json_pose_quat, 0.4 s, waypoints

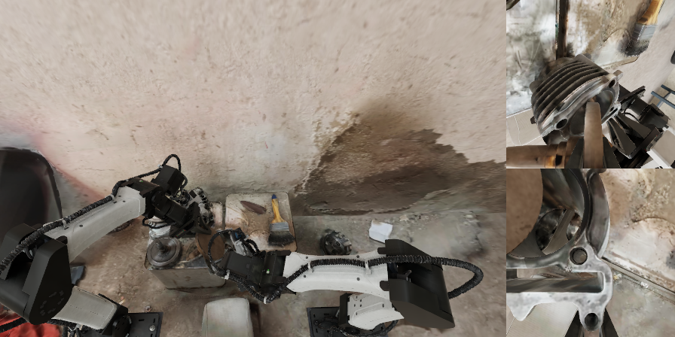R 145 -32 68, 45 21 -87, 45 -89 2, 12. L 224 85 122, -15 -67 -72, 22 -74 64, 12. Camera -88 -32 815, 62 -3 -78, -3 -100 2
{"right": {"position": [0.145, -0.032, 0.068], "rotation": [0.052, -0.939, -0.228, -0.254], "gripper": 0.012}, "left": {"position": [0.224, 0.085, 0.122], "rotation": [0.354, 0.926, 0.076, -0.111], "gripper": 0.012}}

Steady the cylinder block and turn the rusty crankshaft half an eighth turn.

{"right": {"position": [0.139, -0.042, 0.058], "rotation": [0.034, -0.943, -0.232, -0.235], "gripper": 0.000}, "left": {"position": [0.239, 0.068, 0.134], "rotation": [0.304, 0.943, -0.037, -0.129], "gripper": 0.000}}
